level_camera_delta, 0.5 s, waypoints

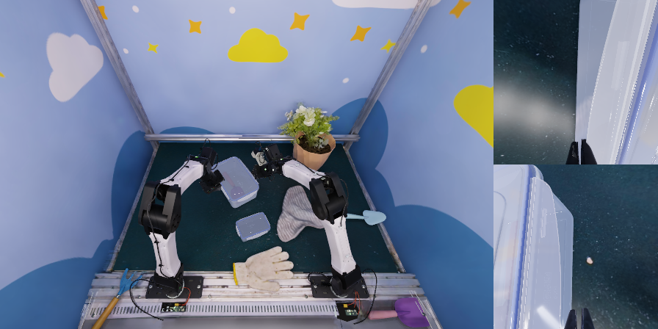R 43 820 612, -59 75 31, 77 40 49, 0. L -120 809 518, 27 95 17, 80 -32 51, 0. Camera 876, 1 77 64, 100 -1 0

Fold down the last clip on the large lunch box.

R472497478496492507500 L521487521511503491500
